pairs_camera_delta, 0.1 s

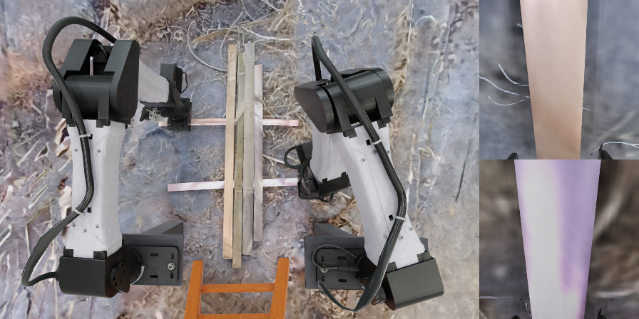R 205 69 809, 5 10 99, 2 99 -10, 45. L -179 -126 865, 6 12 99, 2 -99 12, 45. Camera 865, -5 -9 -99

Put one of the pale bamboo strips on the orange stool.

R: position x=+3 y=+1 z=+6 rotation rx=+0.1 ry=+0.7 rz=-0.1 grip=-1 | L: position x=+0 y=-1 z=+1 rotation rx=+0.5 ry=+0.0 rz=+0.0 grip=-1
